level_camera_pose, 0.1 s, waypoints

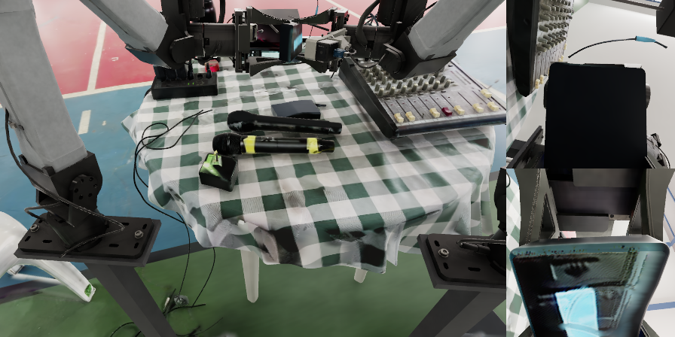R 75 222 610, -94 2 35, 4 -98 17, 61. L 43 213 574, 99 9 7, 8 -98 19, 65. Camera 412, -3 68 73, 100 5 0
R519556403406502535504402517061 L511553393599509507508402519065

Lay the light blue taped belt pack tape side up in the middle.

R519556402406501535505402518037 L511553393599509507507402518090
